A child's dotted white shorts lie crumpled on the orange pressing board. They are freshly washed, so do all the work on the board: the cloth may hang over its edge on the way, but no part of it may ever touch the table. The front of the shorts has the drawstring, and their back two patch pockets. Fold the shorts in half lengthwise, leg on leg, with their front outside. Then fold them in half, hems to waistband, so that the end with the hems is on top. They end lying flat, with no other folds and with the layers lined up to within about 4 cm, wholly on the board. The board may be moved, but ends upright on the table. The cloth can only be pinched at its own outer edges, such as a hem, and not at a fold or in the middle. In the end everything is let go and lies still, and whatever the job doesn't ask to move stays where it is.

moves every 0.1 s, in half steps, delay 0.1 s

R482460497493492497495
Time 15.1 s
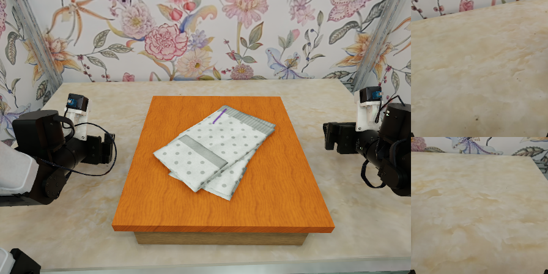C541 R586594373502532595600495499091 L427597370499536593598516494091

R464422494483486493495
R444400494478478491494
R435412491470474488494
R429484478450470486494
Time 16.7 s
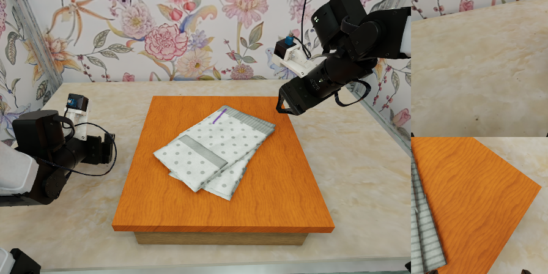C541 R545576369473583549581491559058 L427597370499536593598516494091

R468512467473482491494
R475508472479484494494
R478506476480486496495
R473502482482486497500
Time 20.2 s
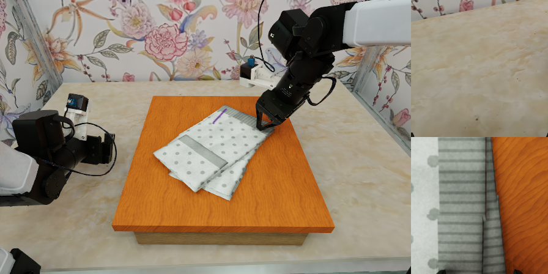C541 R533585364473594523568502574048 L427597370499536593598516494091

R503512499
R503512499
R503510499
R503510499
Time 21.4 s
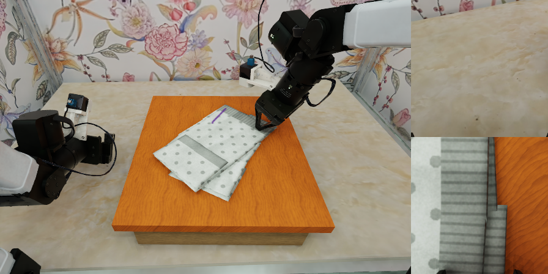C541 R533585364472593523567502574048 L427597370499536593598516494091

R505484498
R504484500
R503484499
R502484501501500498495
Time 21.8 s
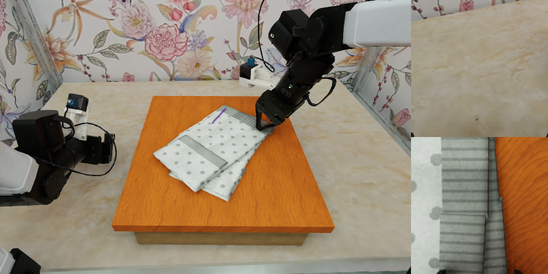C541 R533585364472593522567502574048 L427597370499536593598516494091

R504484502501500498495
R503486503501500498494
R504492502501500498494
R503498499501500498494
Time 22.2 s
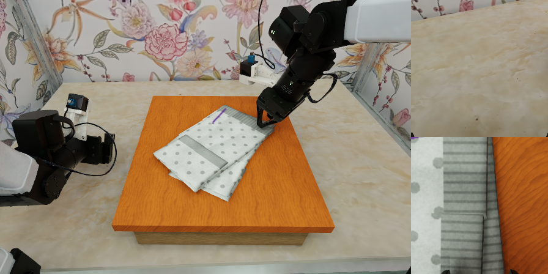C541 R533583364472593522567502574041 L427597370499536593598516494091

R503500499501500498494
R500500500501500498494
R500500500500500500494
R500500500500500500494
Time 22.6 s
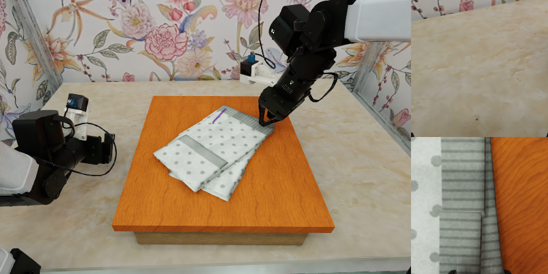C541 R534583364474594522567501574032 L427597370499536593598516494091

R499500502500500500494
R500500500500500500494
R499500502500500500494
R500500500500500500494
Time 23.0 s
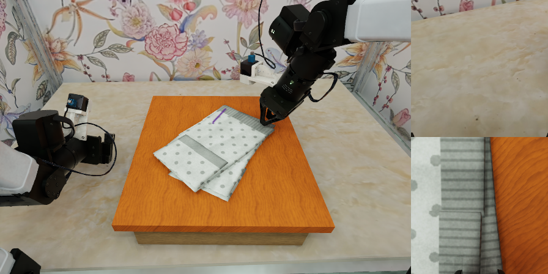C541 R534583364474594522567501574023 L427597370499536593598516494091

R500500500500500500494
R500500500500500500494
R500500500500500500494
R500500500500500500494
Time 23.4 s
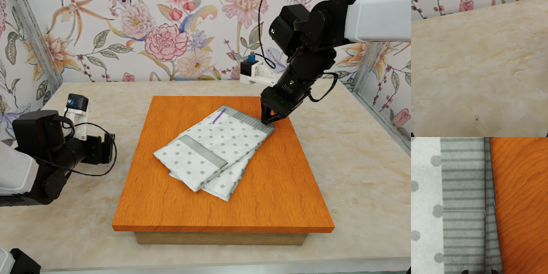C541 R534583364474594522567501574015 L427597370499536593598516494091

R500500500500500500495
R500500500500500500495
R500500500500500500495
R500500500500500500495
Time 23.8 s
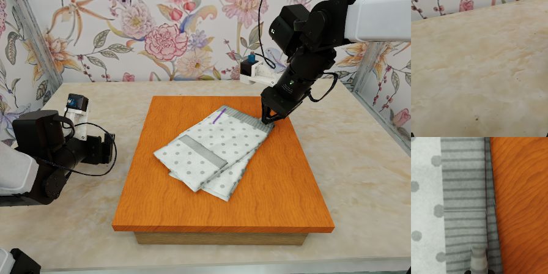C541 R534583364474594522567501574011 L427597370499536593598516494091

R500500500500500500507
hold
hold
hold
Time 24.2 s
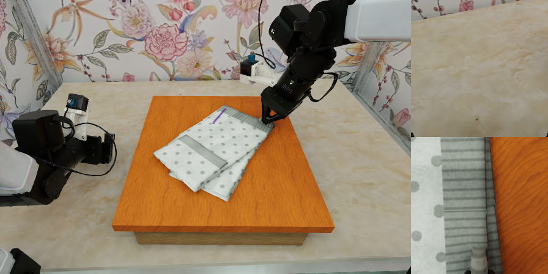C541 R534583364474594522567501574011 L427597370499536593598516494091

hold
R491472501504494491500
R483442500508490481500
R478426500510486476500
R480420492513484469500
R492428484511482461500
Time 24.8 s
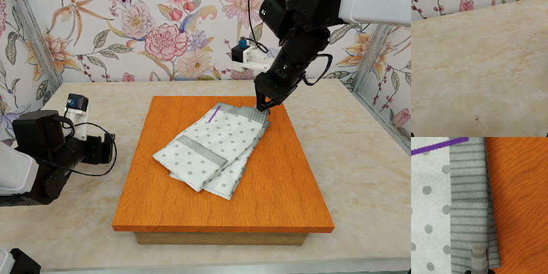C541 R529573366478594527563493577011 L427597370499536593598516494091

R502450484506486464500
R507450483509484463500
R507448483515484459500
R503438486520480456500
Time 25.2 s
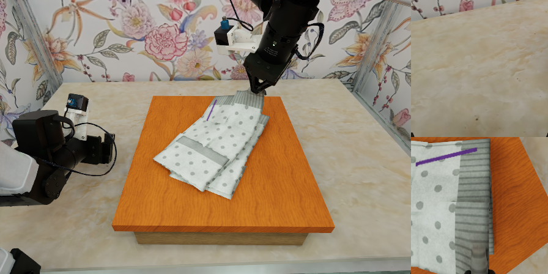C541 R525562365488594532553478582011 L427597370499536593598516494091

R497432486524476456500
R504436491525476454500
R509440493528476453500
R513446495528476453500
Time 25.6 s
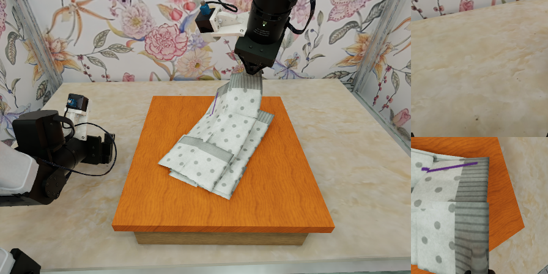C541 R521550364499590544536459584011 L427597370499536593598516494091

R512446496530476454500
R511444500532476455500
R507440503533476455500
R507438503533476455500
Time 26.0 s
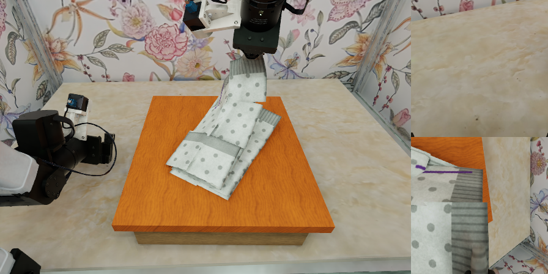C541 R519542362507582557515442580011 L427597370499536593598516494091

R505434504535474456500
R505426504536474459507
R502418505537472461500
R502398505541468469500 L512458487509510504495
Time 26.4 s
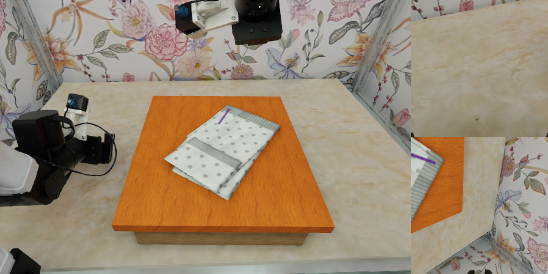C541 R518534361513571570489431572007 L427597370499536593598516494091

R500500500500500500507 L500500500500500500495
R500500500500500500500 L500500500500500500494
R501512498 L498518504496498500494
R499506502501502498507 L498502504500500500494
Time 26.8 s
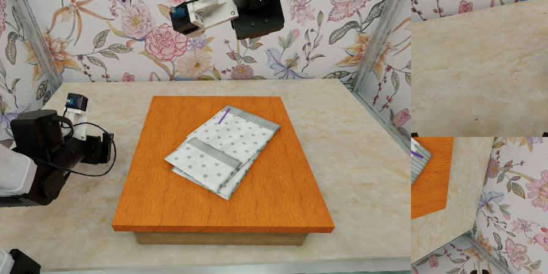C541 R516531361512566574479429567003 L428597369500536593598516494084

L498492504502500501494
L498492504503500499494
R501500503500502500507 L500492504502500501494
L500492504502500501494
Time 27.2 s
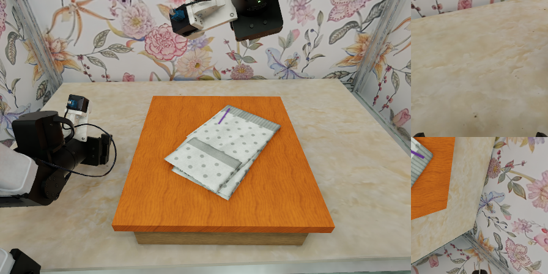C541 R516531361512566574478429567000 L428598369500537593598516493075

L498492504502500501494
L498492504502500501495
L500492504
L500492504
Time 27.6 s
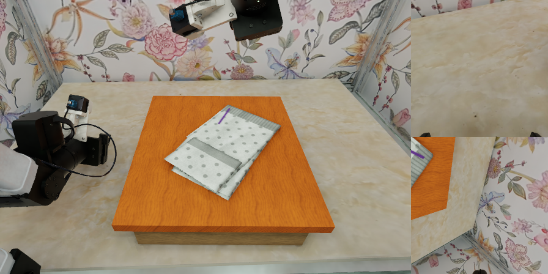C541 R516531361512566574478429567000 L428598369500537593598516493068

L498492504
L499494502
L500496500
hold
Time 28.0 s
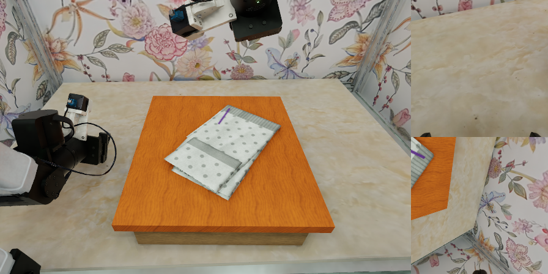C541 R516531361512566574479429567000 L428597369500537593598516494068

hold
hold
hold
R507526509490508509540
R511552520478514517540
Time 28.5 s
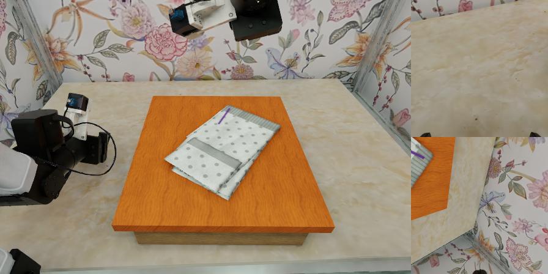C541 R516531362512566574479429567008 L428597369500536593598516494068

R517576526469520524530
R515592528463522528509
R507596520460522529505
R500590515460522534500
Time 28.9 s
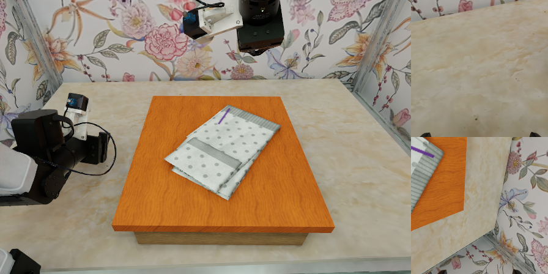C541 R521540366515576563494437577047 L428597369500536593598516494068

R499584513461524536500
R503580510461526536500
R503576508461528536500
R502574505462528534500
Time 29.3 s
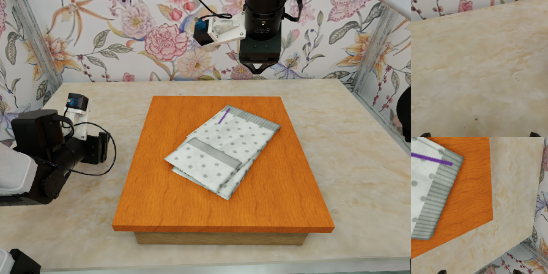C541 R524551370511587548514451586047 L428597369500536593598516494068

R504574502462528534500
R505572498462528534500
R505566498462530534500
R503560499464530535500
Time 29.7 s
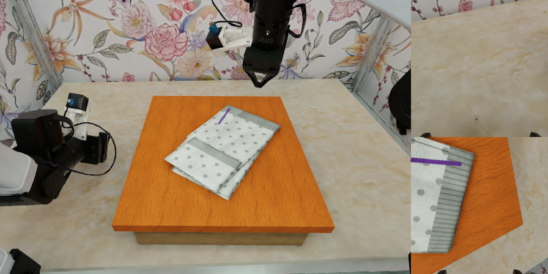C541 R528560372506595532534468588047 L428597369500536593598517494068

R501558498464530535500
R500558494465528533500
R497560492471524529500
R493562491474520526500
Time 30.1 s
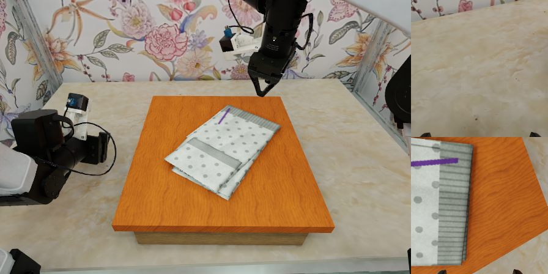C541 R532568373498598518552486584047 L428597369500536593598517494068

R489560491482512523500
R485546494490508520500
R486532498495504517500
R485514500500502515500
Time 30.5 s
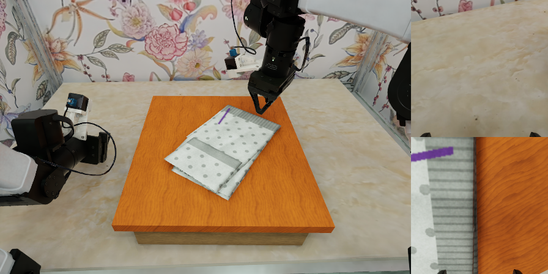C541 R533580372495600507559498581047 L428597369500536593598517494068

R487504499502500516500
R491504496501500513500
R491500494502500512500
R491496494504500512500
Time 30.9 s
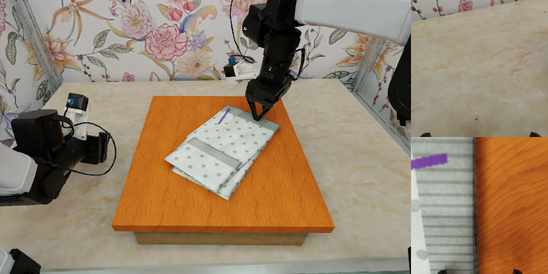C541 R532585373493600506560499580047 L428597369500536593598517494068

R491496494504500512500
R493498495502500512500
R494498493501498509500
R494498493501498509500
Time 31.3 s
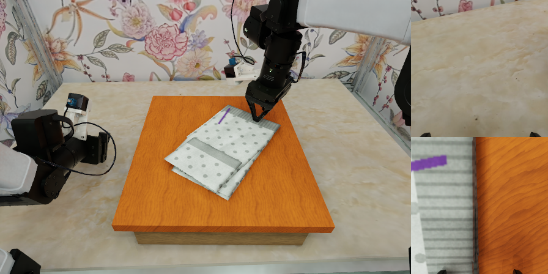C541 R532585373492599508560499580047 L427597369500536593598517494068

R494498493499498508500
R494498493499498508500
R494496493499498508500
R494498493499498508500
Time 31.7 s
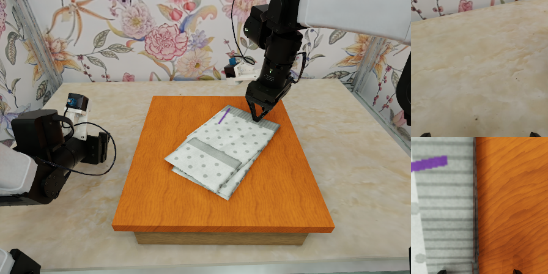C541 R532585373491599508560499580047 L427597369500536593598517494068

R494498493500498506500
R496498494
R496498494
R498498495
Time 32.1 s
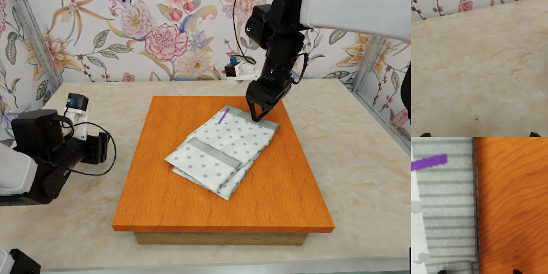C541 R532585373489599509560500580047 L427597369500536593598517494068

R498498495
R500498496
R500498496
R502498496
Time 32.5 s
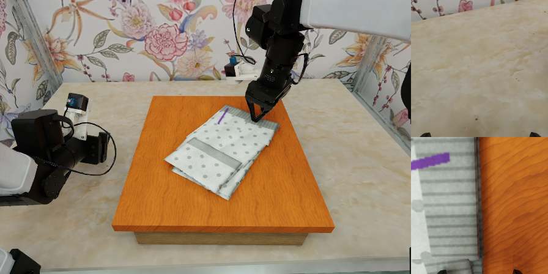C541 R531585372488599508560501580047 L427597369500536593598517494068

R502498496
R502498496
hold
hold
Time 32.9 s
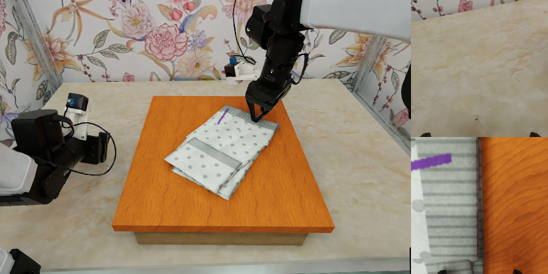C541 R531585372488599508560501580047 L427597369500536593598517494068

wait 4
R502496501
R501494503
R501494503
R501494503
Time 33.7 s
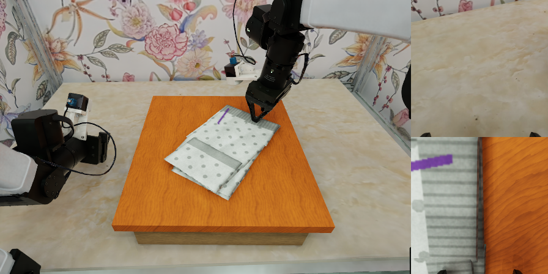C541 R531585372488599508560501580047 L427597369500536593598517494068

R499494502
R499494502
R499494502500500500495
R500494504500500500495
R498496506502500501494
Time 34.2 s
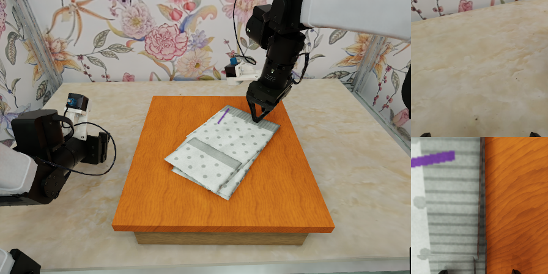C541 R532585371488599507560501580044 L427597369500536593598517494068

R497500507502500501494
R498504506502500501494
R498504506502500501494
R498504506502500501494
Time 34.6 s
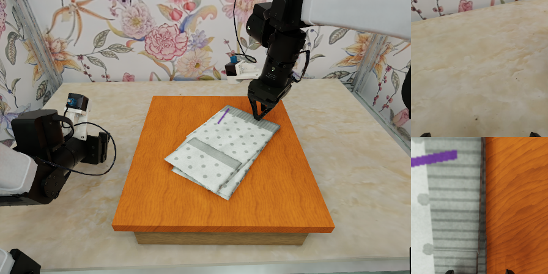C541 R532584371488599507560501580036 L427597369500536593598517494068

R498504506502500501494
R498504504500500500494
R499504502500500500494
R500504500500500500494
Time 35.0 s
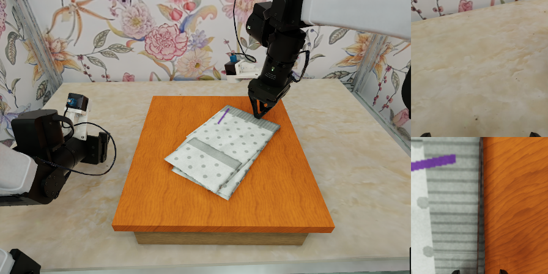C541 R531584372488599508560501580027 L427597369500536593598517494068

R500504500500502500494
R500504500498500499494
R501504498498500499494
R502504496498500499494
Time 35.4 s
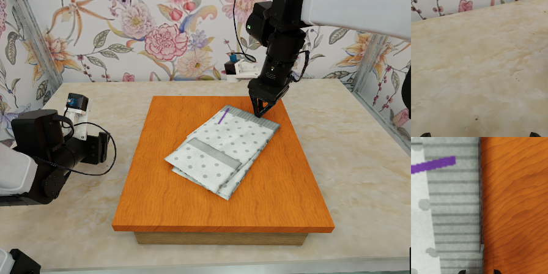C541 R531584372487599509560501580018 L427597369500536593598517494068

R502504496498500499494
R502504496498500499494
R502504496498500499495
R502504496498500499495
